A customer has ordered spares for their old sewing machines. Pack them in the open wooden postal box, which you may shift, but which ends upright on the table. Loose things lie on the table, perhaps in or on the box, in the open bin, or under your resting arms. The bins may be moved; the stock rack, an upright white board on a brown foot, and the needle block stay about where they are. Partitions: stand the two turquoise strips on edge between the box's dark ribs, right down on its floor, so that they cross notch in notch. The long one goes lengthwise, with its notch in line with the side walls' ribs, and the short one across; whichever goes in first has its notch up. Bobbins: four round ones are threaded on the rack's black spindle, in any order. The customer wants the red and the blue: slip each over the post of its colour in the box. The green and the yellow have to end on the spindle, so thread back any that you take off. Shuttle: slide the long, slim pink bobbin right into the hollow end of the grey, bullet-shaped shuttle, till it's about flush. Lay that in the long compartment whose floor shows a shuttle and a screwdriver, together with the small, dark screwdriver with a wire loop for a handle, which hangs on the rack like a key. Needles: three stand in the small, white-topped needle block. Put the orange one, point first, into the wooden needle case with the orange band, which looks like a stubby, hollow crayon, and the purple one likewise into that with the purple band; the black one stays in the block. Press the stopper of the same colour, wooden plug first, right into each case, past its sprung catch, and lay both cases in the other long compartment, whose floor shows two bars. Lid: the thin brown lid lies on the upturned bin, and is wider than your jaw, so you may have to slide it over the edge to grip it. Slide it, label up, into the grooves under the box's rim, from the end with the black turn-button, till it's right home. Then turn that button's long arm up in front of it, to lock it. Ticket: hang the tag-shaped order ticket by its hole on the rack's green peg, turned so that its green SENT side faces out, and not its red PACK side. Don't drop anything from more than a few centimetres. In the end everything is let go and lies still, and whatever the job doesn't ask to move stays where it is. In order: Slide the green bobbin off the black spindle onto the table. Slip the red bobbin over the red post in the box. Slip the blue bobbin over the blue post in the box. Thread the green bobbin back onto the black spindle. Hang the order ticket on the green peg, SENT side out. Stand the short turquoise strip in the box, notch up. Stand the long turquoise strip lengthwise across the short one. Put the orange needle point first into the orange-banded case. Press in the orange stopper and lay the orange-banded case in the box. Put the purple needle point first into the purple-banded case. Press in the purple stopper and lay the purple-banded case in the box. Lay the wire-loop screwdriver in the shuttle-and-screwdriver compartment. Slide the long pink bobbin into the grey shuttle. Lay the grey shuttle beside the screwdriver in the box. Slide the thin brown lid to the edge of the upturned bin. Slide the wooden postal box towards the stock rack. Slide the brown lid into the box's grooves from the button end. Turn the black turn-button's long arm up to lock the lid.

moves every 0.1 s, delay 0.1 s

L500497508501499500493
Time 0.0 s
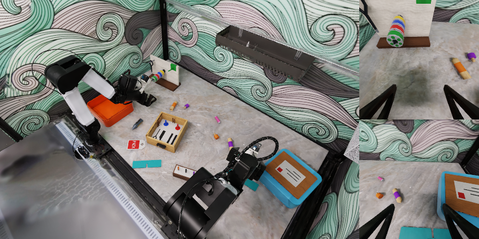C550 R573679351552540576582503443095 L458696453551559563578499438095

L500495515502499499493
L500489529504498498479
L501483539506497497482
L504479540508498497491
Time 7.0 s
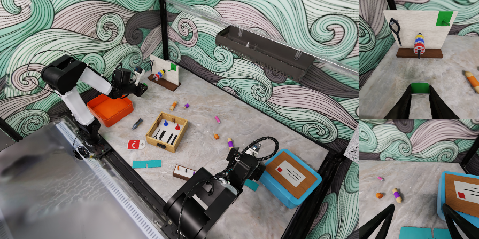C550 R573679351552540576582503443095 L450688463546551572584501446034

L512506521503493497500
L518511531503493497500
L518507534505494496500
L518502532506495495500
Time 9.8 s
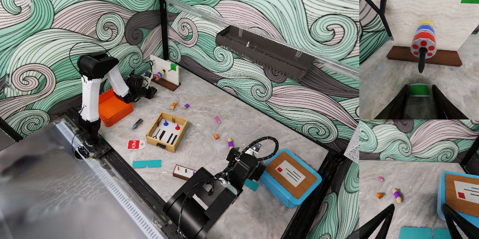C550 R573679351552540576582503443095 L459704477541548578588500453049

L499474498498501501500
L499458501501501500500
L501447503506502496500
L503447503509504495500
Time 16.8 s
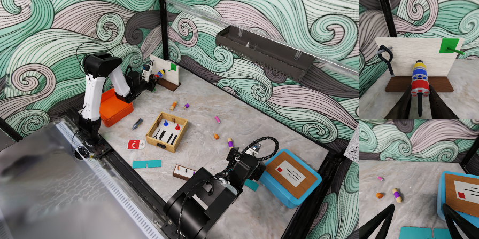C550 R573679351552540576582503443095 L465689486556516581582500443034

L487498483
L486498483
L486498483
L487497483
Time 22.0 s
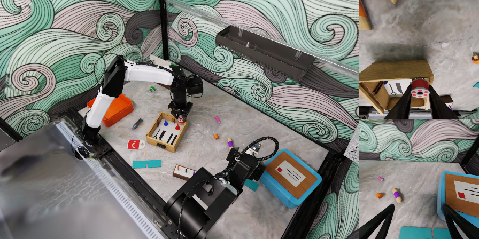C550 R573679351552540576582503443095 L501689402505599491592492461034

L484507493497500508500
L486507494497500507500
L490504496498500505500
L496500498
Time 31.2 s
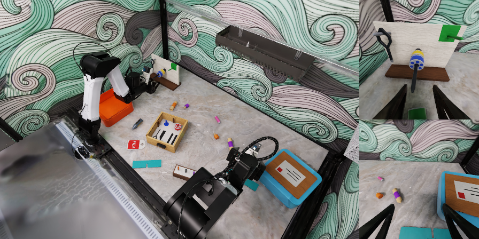C550 R573679351552540576582503443095 L464694483555527579583497444052

L499472506512500496500
L500470506512500495500
L499470506512500496500
L499471506512500496500
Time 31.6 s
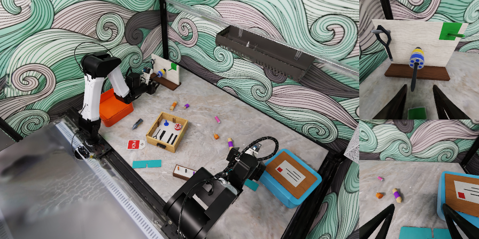C550 R573679351552540576582503443095 L464694483555526580583498444053

L499473506511500496500
L500476504509500496500
L501480503507501496500
L502485501505501497500
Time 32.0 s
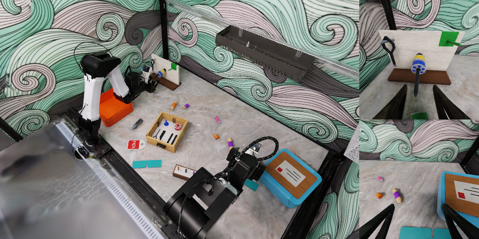C550 R573679351552540576582503443095 L464690485555520581583500444053

L501489501503501498500
L501493500
L500495500
L500496500
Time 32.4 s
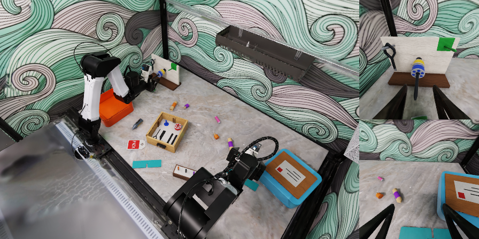C550 R573679351552540576582503443095 L464688485556517581582500443053

L500498500
hold
L500502500
L500502500
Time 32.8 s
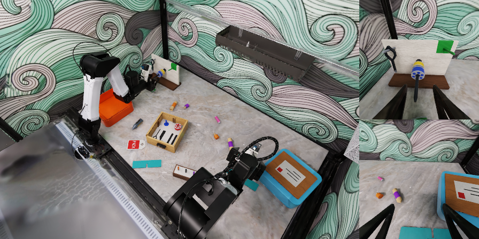C550 R573679351552540576582503443095 L464687485556516581582500443053

L500502500
L500502500
L500502500
L500502500
L499502500
L500502500
L503502506499501500500
L507503512500502500500
L509503517500503500500
L510506518499504501500
L508516512497503502500
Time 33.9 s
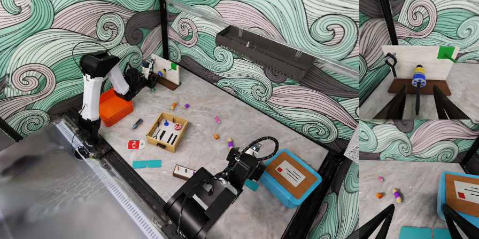C550 R573679351552540576582503443095 L466682490558512581581500442053

L507521508496503503500
L507521506496502503500
L507518507497502503500
L505515506498501502500
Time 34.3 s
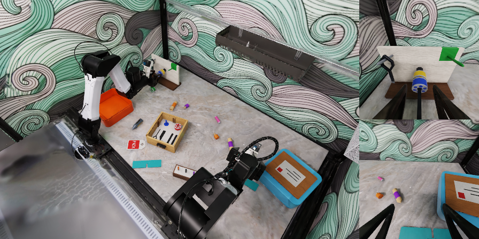C550 R573679351552540576582503443095 L468684492559513580580500440053

L506516506498501502500
L507517506497501503500
L507516507497501503500
L506515505498501502500
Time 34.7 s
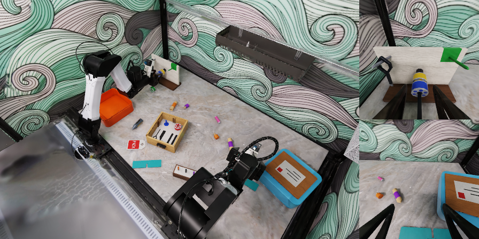C550 R573679351552540576582503443095 L469685494559514579580500440053

L504516502498501502500
L503517500497501502500
L503515500498500502500
L503513500
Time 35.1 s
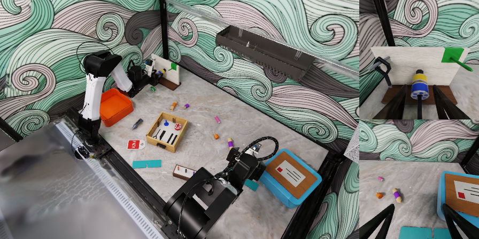C550 R573679351552540576582503443095 L469685494560514579580500440053

L503513501
L502511501
L501507501
L501502501
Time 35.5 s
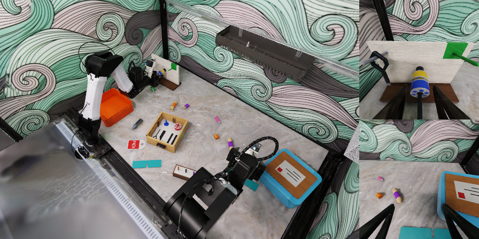C550 R573679351552540576582503443095 L470689494559516579580500440053

hold
hold
hold
hold
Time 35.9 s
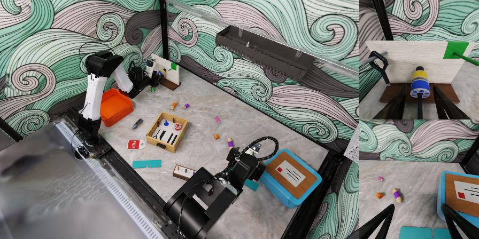C550 R573679351552540576582503443095 L470688495559516579580500440053

hold
L500501499500500500475
L500501499500500500475
L500501499500501500486
L500501499500501500494
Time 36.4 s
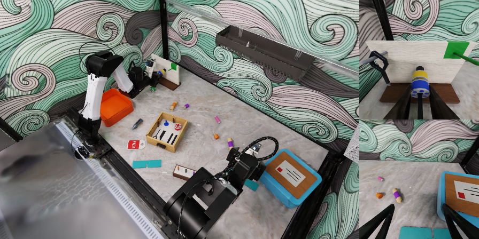C550 R573679351552540576582503443095 L470688495559516579580500440034

L500500499500500500494
L499501500500500500494
L499500500500500500504
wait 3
L496499497
L493497494
L490498489
L488498485
L487498483
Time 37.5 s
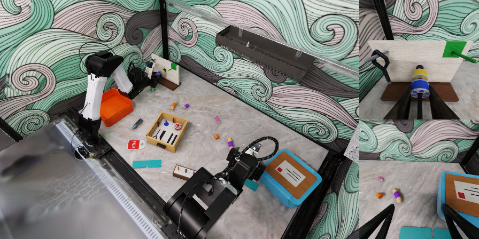C550 R573679351552540576582503443095 L468688493559515579580500440034

L487498483
L487498483
L487498483
L487498483
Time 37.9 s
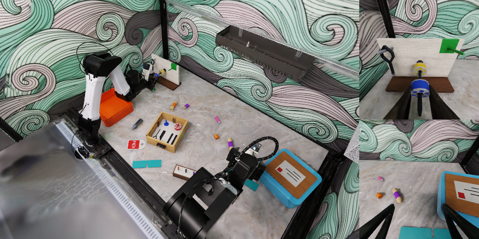C550 R573679351552540576582503443095 L465688489559515579580501440034

L487498483
L487498483
L487498483
L487498483
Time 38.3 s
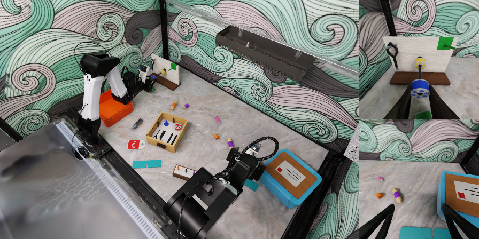C550 R573679351552540576582503443095 L461688483559515579580500440035

L487497484
L489495485
L490493487498501500500
L495484486497500501500
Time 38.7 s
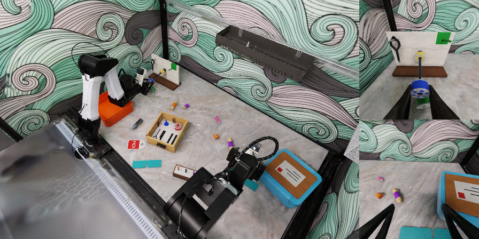C550 R573679351552540576582503443095 L458691479559518579580500440034

L498477484494500503500
L503468477489498506500
L506466471484497509500
L508482464479496512500
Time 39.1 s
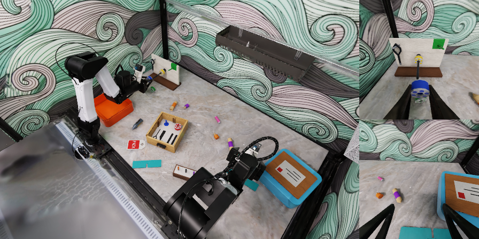C550 R573679351552540576582503443095 L459678473558523578580501440035

L505501463474495514500
L502519463470493517500
L500524461468493518500
L500519459469492518500
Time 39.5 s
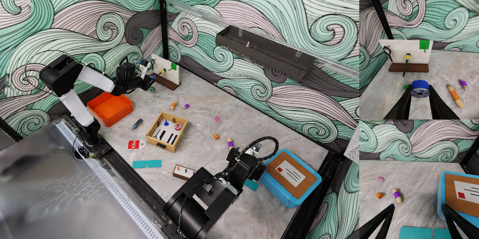C550 R573679351552540576582503443095 L465675461554546571580498440035

L499513458471492516500
L498510457472491516500
L495509457473491517500
L494507457473491517500
